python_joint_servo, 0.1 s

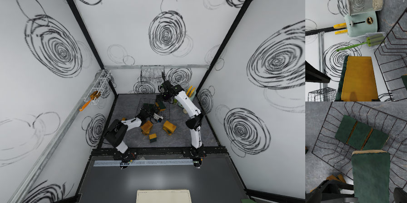R joints 32 121 139 -79 -9 19, 394 -18 270, 30 39 -87, 33 -90 -29, 92. L joints -35 92 45 35 20 103, 349 -13 198, 55 -81 -20, 2 25 -97, 28. Camera -129 65 889, 64 -1 -77, -2 -100 0
right.servo_j([0.561, 2.118, 2.420, -1.382, -0.161, 0.331])
right.gripper.move(0.092)
left.servo_j([-0.617, 1.612, 0.788, 0.609, 0.353, 1.797])
left.gripper.move(0.028)

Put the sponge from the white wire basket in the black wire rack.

right.servo_j([0.559, 2.109, 2.411, -1.375, -0.124, 0.327])
left.servo_j([-0.617, 1.614, 0.788, 0.624, 0.359, 1.798])
left.gripper.move(0.000)
